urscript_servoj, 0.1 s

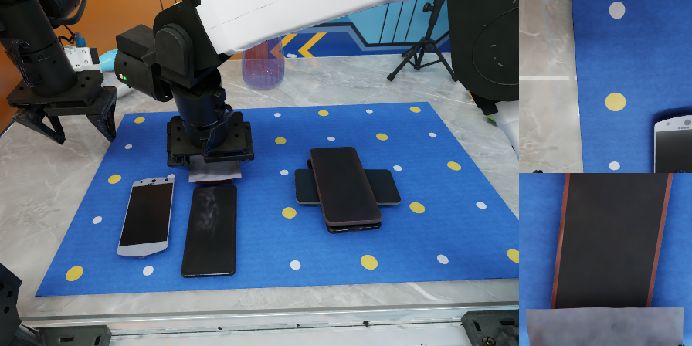R joints 61 131 108 -55 16 55, 277 99 45, 33 4 -94, 8 -100 -1, 78. L joints -3 89 68 -65 0 -3, 285 289 106, 7 0 -100, 0 -100 0, 76. Camera -108 26 392, 72 0 -70, -3 -100 -3
servoj([1.0627, 2.2856, 1.8801, -0.9620, 0.2748, 0.9636]) # right
rq_move(42) # right
servoj([-0.0564, 1.5592, 1.1803, -1.1283, 0.0001, -0.0521]) # left
rq_move(48) # left

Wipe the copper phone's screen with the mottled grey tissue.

servoj([1.0621, 2.2786, 1.8765, -0.9535, 0.2752, 0.9657]) # right
rq_move(74) # right
rq_move(51) # left
